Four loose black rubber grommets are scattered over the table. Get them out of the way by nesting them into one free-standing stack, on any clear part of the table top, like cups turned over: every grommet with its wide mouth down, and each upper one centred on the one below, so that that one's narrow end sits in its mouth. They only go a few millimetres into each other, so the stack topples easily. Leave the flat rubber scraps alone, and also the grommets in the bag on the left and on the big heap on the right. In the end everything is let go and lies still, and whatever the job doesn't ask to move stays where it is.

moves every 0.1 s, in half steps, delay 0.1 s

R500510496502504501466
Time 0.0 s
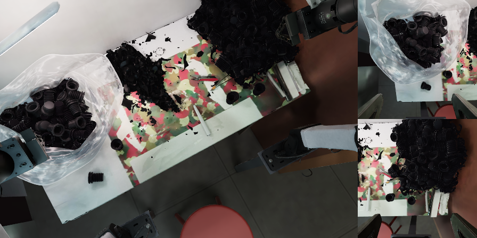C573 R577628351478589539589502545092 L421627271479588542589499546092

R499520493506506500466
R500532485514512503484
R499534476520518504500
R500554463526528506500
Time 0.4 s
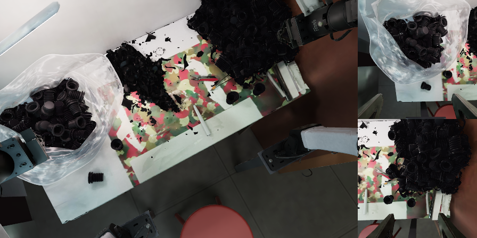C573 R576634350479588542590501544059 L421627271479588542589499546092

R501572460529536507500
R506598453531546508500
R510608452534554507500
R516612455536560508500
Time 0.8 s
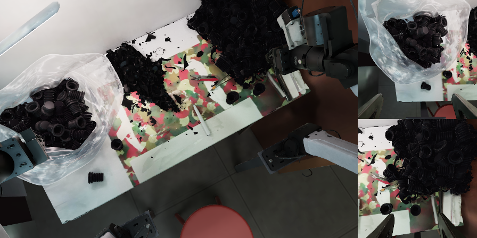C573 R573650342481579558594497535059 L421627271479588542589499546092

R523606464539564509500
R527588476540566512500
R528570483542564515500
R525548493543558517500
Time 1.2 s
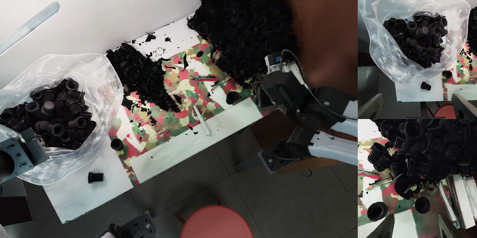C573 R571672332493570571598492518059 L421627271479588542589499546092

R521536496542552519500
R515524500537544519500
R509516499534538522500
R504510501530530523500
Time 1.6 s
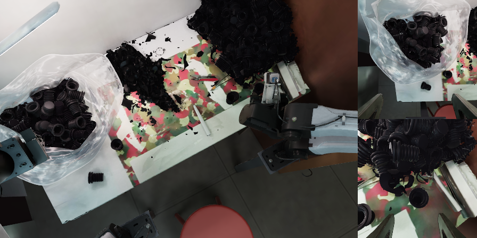C573 R574682328508559580599489498059 L421627271479588542589499546092

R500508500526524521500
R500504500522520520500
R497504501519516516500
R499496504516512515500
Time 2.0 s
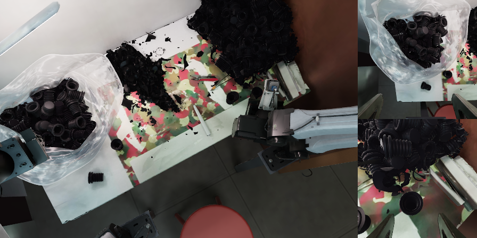C573 R574686327514553584599494488059 L421627271479588542589499546092

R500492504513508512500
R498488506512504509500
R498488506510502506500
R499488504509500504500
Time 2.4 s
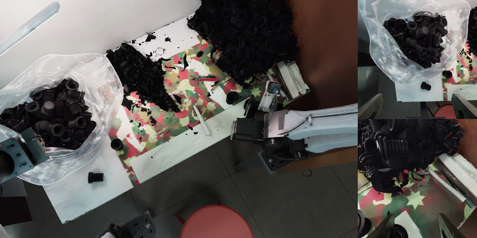C573 R574686327515551585599498484059 L421627271479588542589499546092

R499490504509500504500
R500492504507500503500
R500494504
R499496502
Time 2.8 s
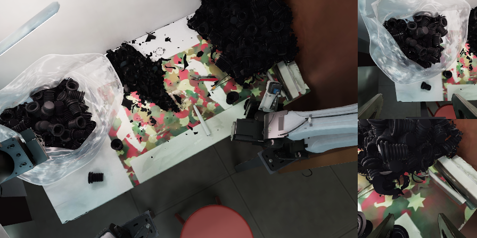C573 R574686327515549586599499484059 L421627271479588542589499546092

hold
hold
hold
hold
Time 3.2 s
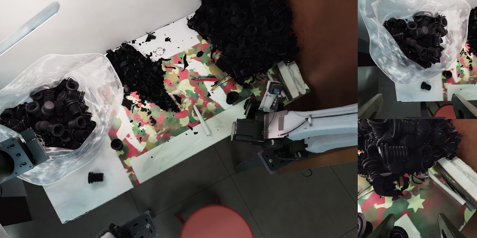C573 R574685328515547587599500484059 L421627271479588542589499546092

R496490494497498501500
R492482488496496500500
R482468475490490503500
R468456466486488509500
R457466457480484513500
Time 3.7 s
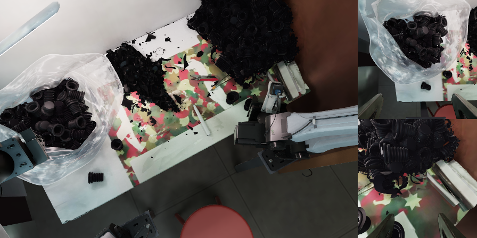C573 R575682325513548587599495489058 L421627271479588542589499546092

R458482453477486514500
R470496462481492510500
R474506468481494510500
R477512471482494508500
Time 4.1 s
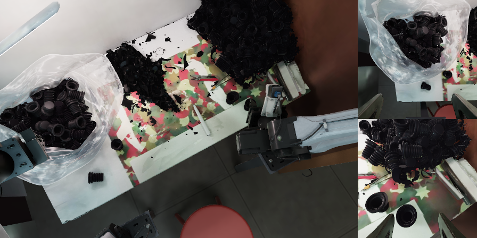C573 R570679320503554584600498498058 L421627271479588542589499546092

R481512473485494505500
R484512476486496503500
R485514479488498504500
R486516481488498502500
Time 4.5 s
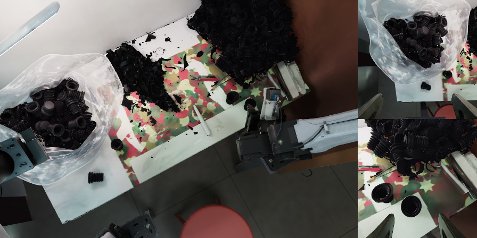C573 R569681317499558582600499502058 L421627271479588542589499546092

R487514484491498501500
R491514484489498500500
R491516484490498498500
R494514487492498499500
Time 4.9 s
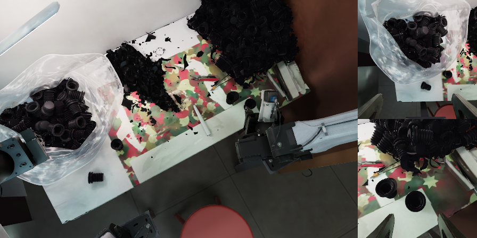C573 R567682316497559580600501503058 L421627271479588542589499546092

R497512490493500497500
R501510492493500497500
R500510494494500498500
R500508494494500498500
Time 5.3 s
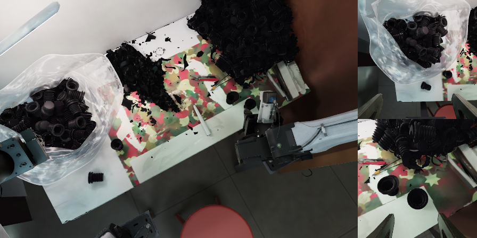C573 R566683315496561579600501504058 L421627271479588542589499546092

R502508494495500496500
R502506494
R501504496
hold
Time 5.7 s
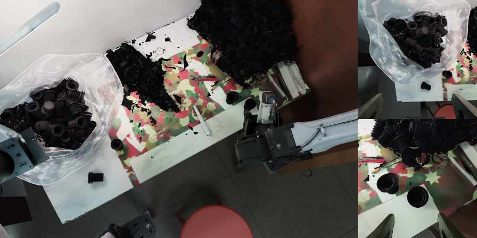C573 R566684314496562578600501504058 L421627271479588542589499546092

hold
hold
hold
R498506510
R498514521
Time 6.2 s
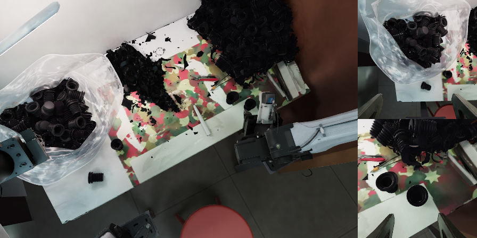C573 R566684314496563578600500504058 L421627271479588542589499546092

R504522532
R514522536502498490500
R513518531503496488500
R513514527503494486500
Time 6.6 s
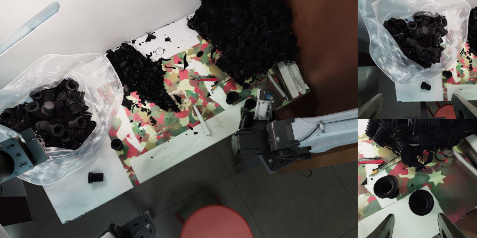C573 R565687317495563577600506502058 L421627271479588542589499546092

R511512522503494488500
R511512520502494490500
R510510517502496490500
R510510517502496490500
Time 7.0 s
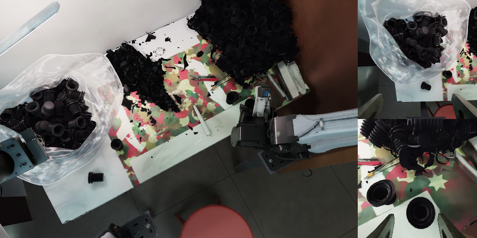C573 R565690321496563578600503503058 L421627271479588542589499546092

R509512516501498492500
R510512513501498492500
R512508509501498492500
R511506504500498494500
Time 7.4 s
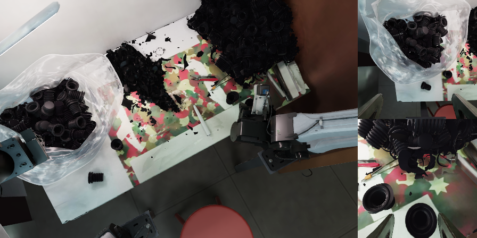C573 R565691323496563578600503503058 L421627271479588542589499546092

R509506504500498494493
R509504504500500496493
R507504503
R506502502
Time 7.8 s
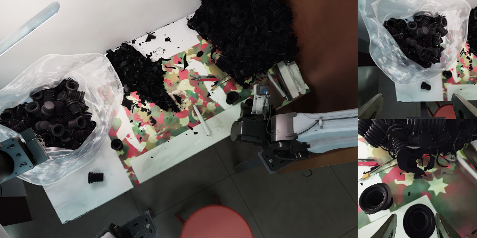C573 R565691323496563578600501504052 L421627271479588542589499546092

R504502501
hold
R502500501500500500482
R500500500501500503482
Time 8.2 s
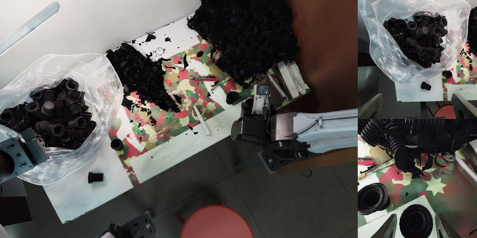C573 R566692323497563578600499504047 L421627271479588542589499546092

R500498500501500503492
hold
hold
hold
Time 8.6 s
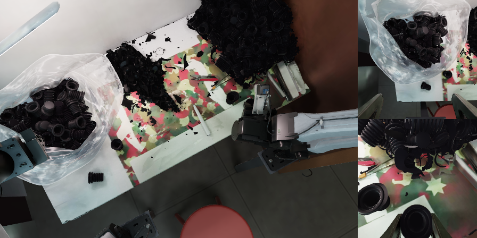C573 R566691323497563578600500504037 L421627271479588542589499546092

R498500499500500500507
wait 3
R500486500
R500472500
R494458500500498500500
R481446499499494504500
R470442490491482494500
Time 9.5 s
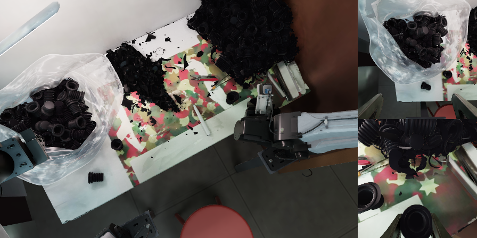C573 R569689323499563577600496504037 L421627271479588542589499546092

R466444482485470483500
R461448474480456470500
R457452468474446464500
R454458464470440458500
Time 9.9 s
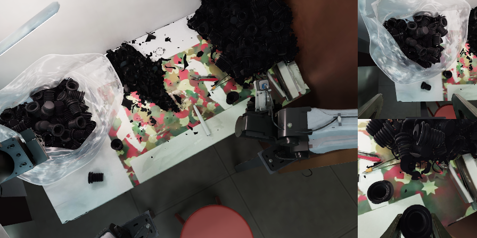C573 R566682321498569572597485517037 L421627271479588542589499546092

R452462464468438455500
R453470466467436452500
R454476469467434452500
R455480473467434452500
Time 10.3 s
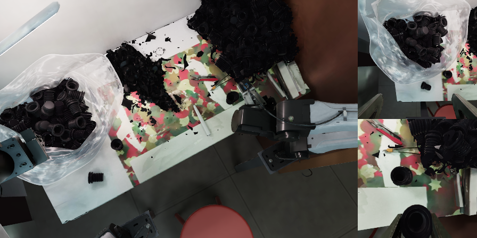C573 R561677317497579561585469544037 L421627271479588542589499546092

R454486475466434452500
R451492478466434452500
R449498482465436454500
R447504487465436454500
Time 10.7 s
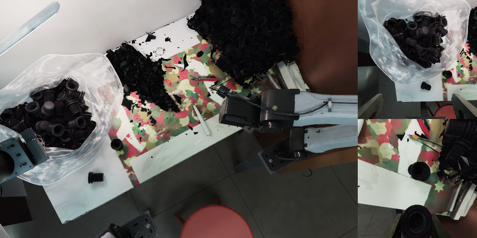C573 R556676314505588547557459571037 L421627271479588542589499546092

R447510492465436454500
R446518495464434455500
R444522499464436455500
R445528504464436455500
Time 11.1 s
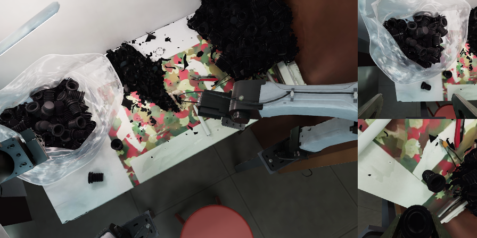C573 R548680313520592533517463592037 L421627271479588542589499546092

R443532507464438455500
R447534509466442461500
R449532510467446465500
R458530509471454471500
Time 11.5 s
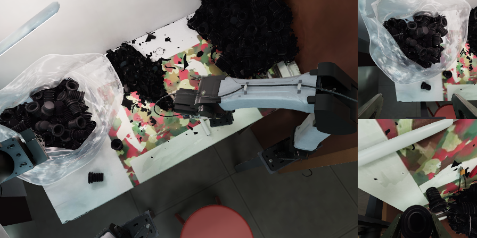C573 R540686314535590526482479596037 L421627271479588542589499546092

R461528510476462475500
R469526507478470478500
R474526507481474482500
R479526504487482490500
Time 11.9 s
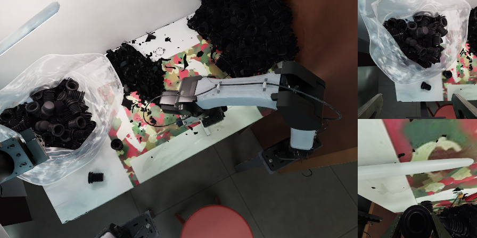C573 R535692315543587524462493592037 L421627271479588542589499546092

R485528505490488494500
R486526503493494497500
R488528502494496500500
R490520503
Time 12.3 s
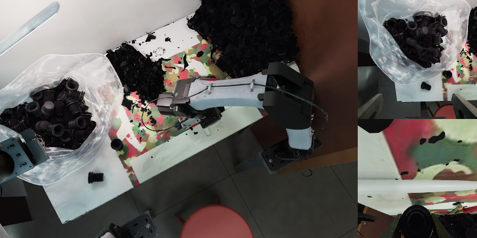C573 R535695316545586524456498590037 L421627271479588542589499546092

R496512500
R500510500
R500510500
R500510500
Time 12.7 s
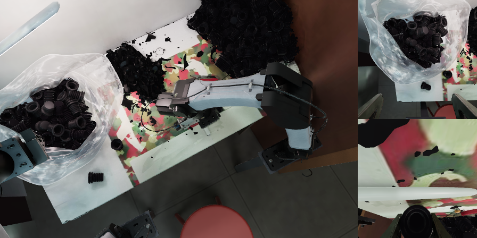C573 R533697316544587524455498589037 L421627271479588542589499546092

R500510500
R500508500
R497504497
R497500497
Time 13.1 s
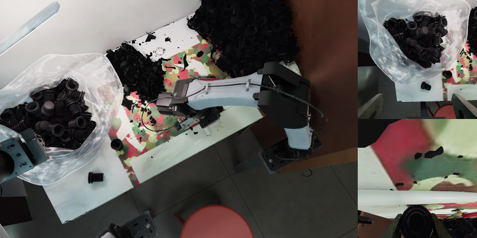C573 R534698316546586523455499589037 L421627271479588542589499546092

R496500499
R496500499
R496500499
R496500499
R496500499
R496500499
R496500499
R496500499
R496500499
hold
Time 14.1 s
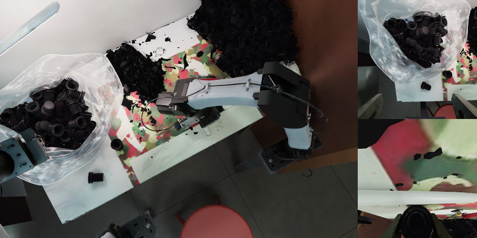C573 R534698316545586523455500589037 L421627271479588542589499546092

hold
hold
R500500500503500499521
R500500500503500499521
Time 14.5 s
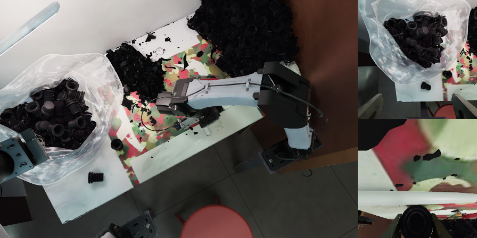C573 R533698316545586522455500590042 L421627271479588542589499546092

R500498500503500499511
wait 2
R502498501
R502498501
hold
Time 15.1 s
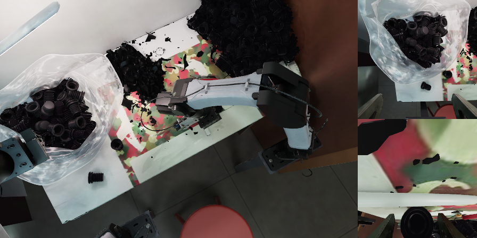C573 R533698316545586522456500590058 L421627271479588542589499546092

R498486499
R493474497
R485456490501504503500
R481446484502508505500
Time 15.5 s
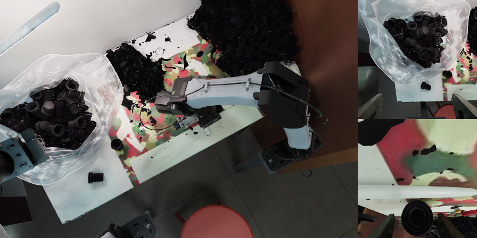C573 R533695316546586522457501590058 L421627271479588542589499546092

R488434471506524513500
R494424465509540521500
R506418457512558529500
R507410455516568536500
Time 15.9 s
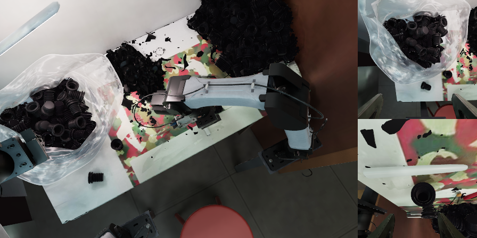C573 R533687313548586519467497594058 L421627271479588542589499546092

R513416456516576536500
R518428455514580536500
R522440457513582533500
R529446460510584528500
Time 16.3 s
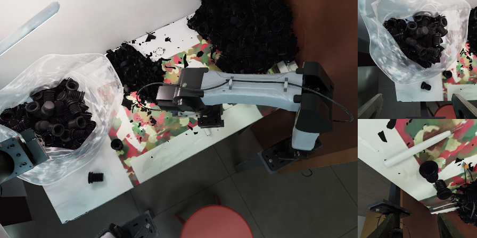C573 R534675307539592512504486599058 L421627271479588542589499546092

R537456461508584523500
R538464464507586520500
R539470468505586519500
R537472472503586519500
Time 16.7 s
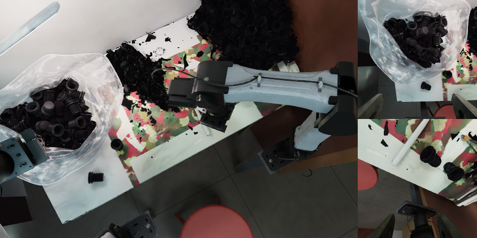C573 R537668303528596504544483588058 L421627271479588542589499546092

R534478479501586518500
R531484487501588518500
R527492491500588517500
R524496494498588516500
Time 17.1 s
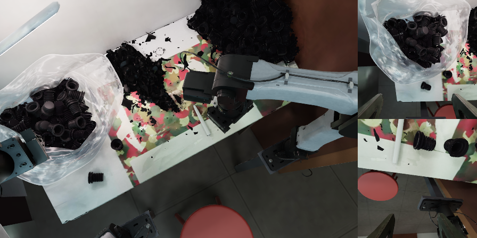C573 R541664300519598496577488562058 L421627271479588542589499546092

R522504500497588514500
R520508504495586513500
R518516509493586512500
R516520513493586512500
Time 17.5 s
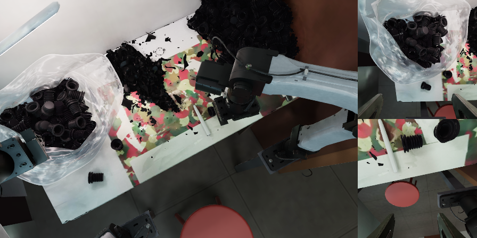C573 R543665302507599490597495523058 L421627271479588542589499546092

R515526517491584512500
R511532520488584513500
R509538525485582511500
R509540525483582510500
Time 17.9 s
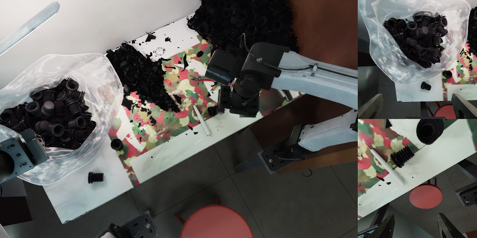C573 R543668306496599488599502486058 L421627271479588542589499546092

R508546529481580510500
R505548530481580510500
R506546528481572510500
R506544524480566507500
